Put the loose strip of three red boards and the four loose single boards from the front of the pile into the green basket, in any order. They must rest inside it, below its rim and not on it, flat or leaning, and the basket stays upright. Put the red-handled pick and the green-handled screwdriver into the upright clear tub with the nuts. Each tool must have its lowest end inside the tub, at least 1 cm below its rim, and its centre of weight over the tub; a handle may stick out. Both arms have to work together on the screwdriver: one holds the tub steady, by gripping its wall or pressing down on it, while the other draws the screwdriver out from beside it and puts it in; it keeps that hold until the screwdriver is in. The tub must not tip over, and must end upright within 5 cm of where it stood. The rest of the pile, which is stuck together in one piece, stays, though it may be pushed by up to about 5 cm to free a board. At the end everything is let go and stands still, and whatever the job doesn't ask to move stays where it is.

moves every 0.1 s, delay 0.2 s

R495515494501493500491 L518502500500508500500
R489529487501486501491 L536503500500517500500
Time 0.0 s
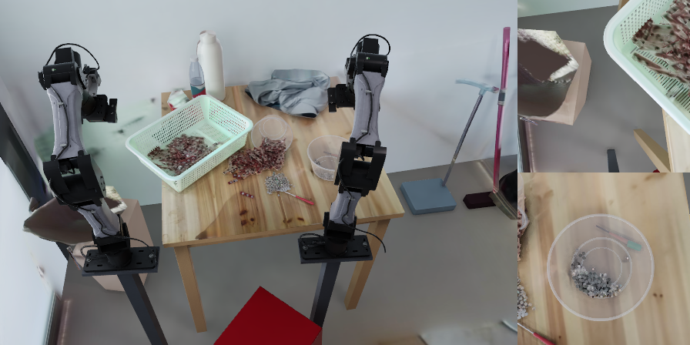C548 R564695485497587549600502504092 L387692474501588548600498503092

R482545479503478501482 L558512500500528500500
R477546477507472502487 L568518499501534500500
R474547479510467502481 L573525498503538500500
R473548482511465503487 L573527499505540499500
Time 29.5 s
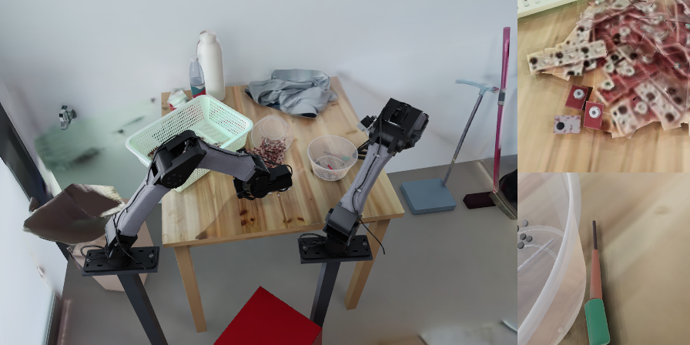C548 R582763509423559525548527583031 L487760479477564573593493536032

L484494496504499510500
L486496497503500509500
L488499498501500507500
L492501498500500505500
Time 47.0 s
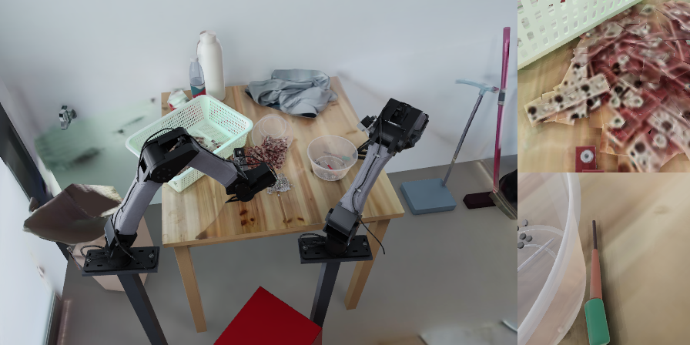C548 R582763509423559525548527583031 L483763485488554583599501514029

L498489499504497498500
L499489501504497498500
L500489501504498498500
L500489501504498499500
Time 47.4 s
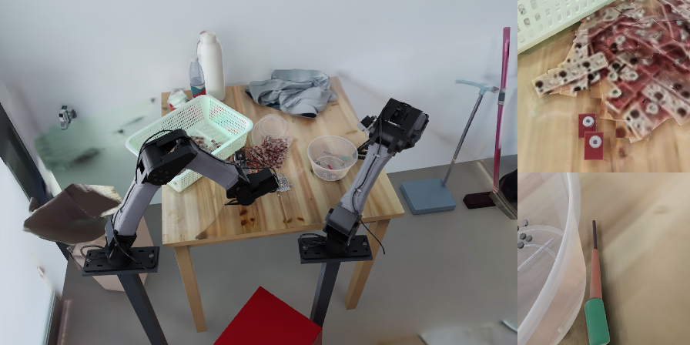C548 R582763509423559525548527583031 L483762481488555583599501514029

L501491501503498499500
L502494501
L503496500
L504498500
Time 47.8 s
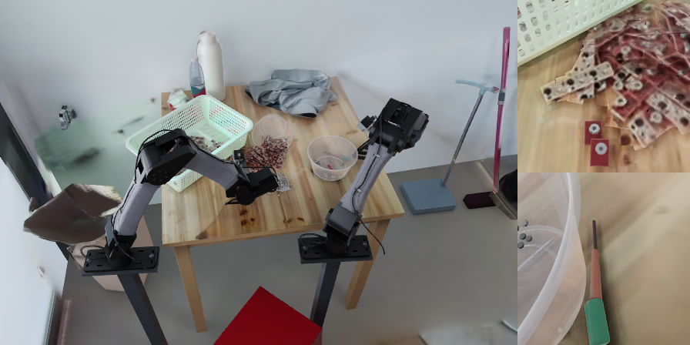C548 R582763509423559525548527583031 L482760481486553584599500516029

L503499499
hold
hold
hold
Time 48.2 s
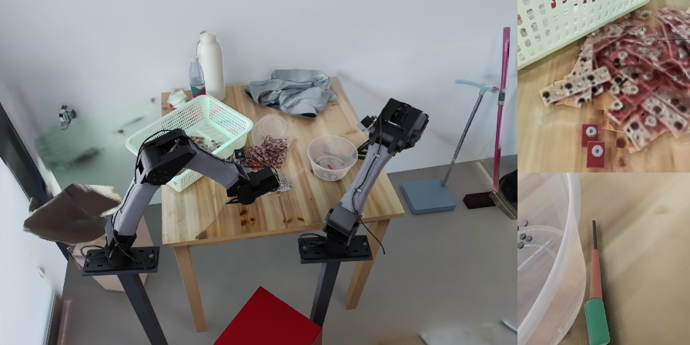C548 R582763509423559525548527583031 L483759481486552584599499517029

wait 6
L497507509500502500500
L493512518
L492517520
L490523520499502501500
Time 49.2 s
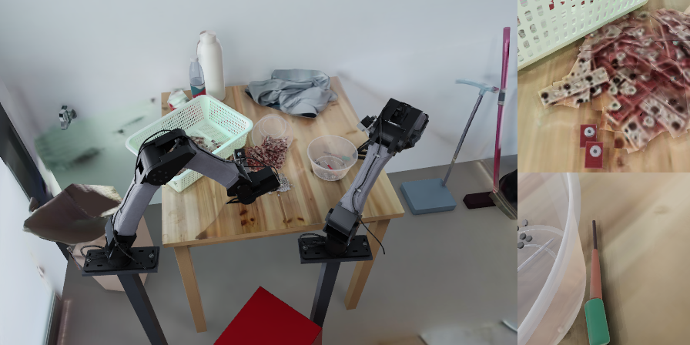C548 R582763509423559525548527583031 L483758481487552584599499516029

L494522513498502501500
L496521506498503501500
L496521502497503502500
L494522501496502502500
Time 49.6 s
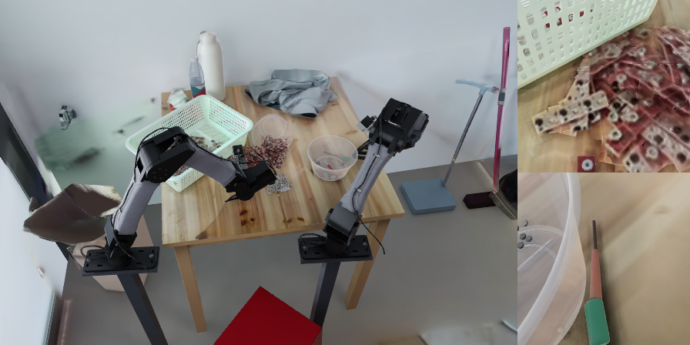C548 R582763509423559525548527583031 L482759486488550586599497516029

L495521501496502502500
L494521501496501502500
L494519501497501503500
L495515501498501503500
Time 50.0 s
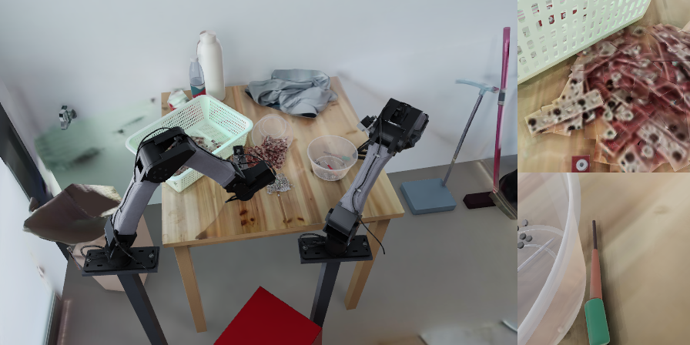C548 R582763509423559525548527583031 L483760486490551586599497514029

L498508500
L500502500
hold
hold
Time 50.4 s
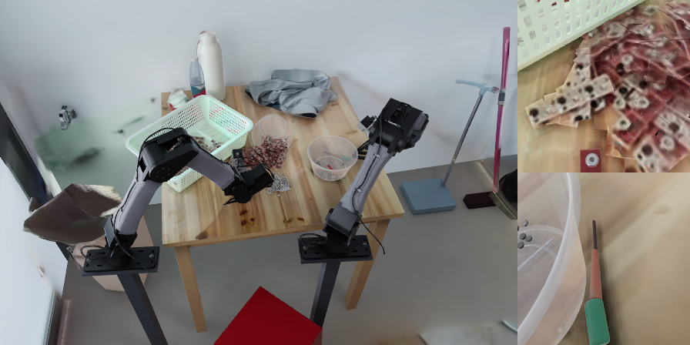C548 R582763509423559525548527583031 L481764487489552584599500513029

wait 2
L499505499
L498511499
L498511499500499500493
L498507499500499500493
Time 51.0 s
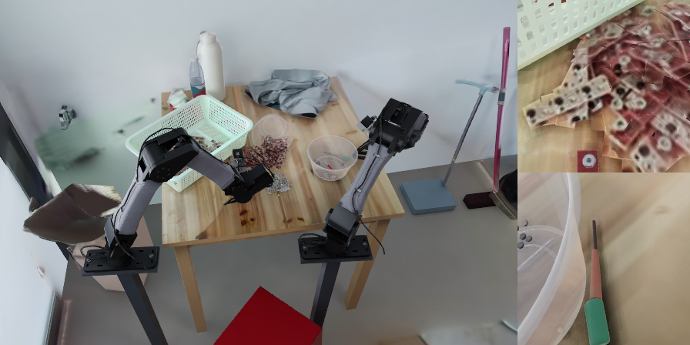C548 R582763509423559525548527583031 L481764487489552585599499513029

L499506498499500500488
L499506498499500500492
L499506498499500500491
L499506498499500500495
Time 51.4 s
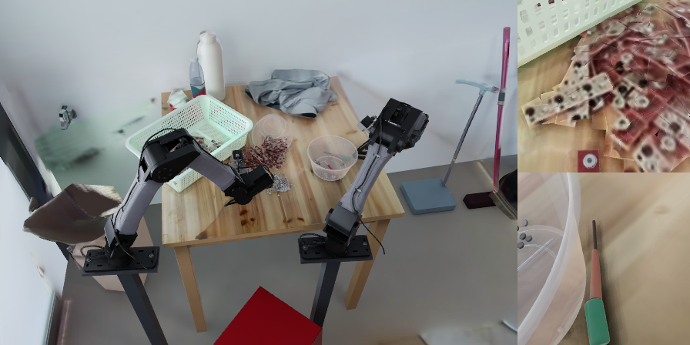C548 R582763509423559525548527583031 L481765487489551585599499513017

L499506498
L499506497
L499499497
L500491496
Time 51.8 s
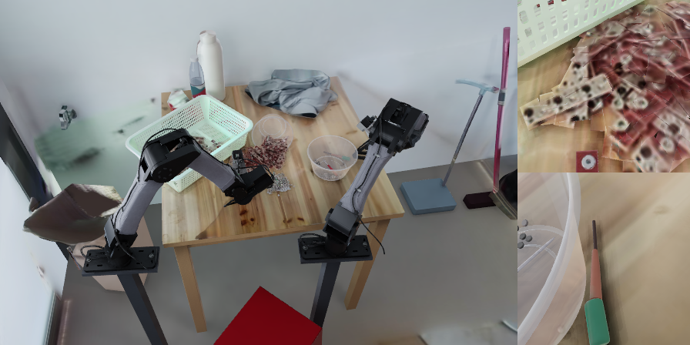C548 R582763509423559525548527583031 L481765487489551585599499513011

L502481485498500501489
L504471474498500500489
L503471476498500500491
L505472482499500499491
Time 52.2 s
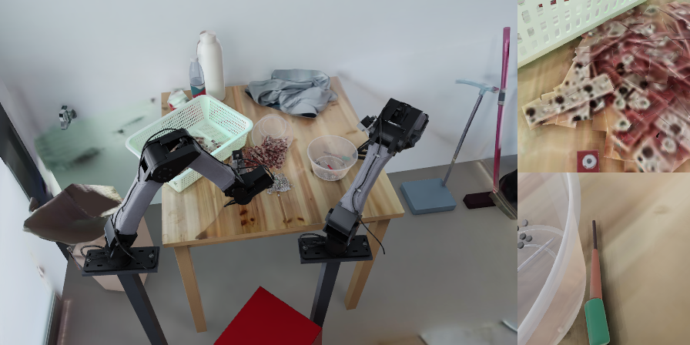C548 R582763509423559525548527583031 L481765486488551585599499514010

L505471493501500497491
L505471499502499496491
L506471499502500496491
L507471500503500496491
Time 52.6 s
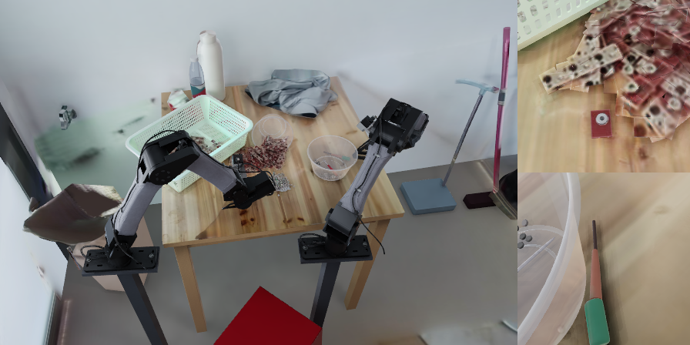C548 R582763509423559525548527583031 L480765481487554583599503513010

L508472500503500495491
L508477501503500495491
L506486501503500497491
L502496501
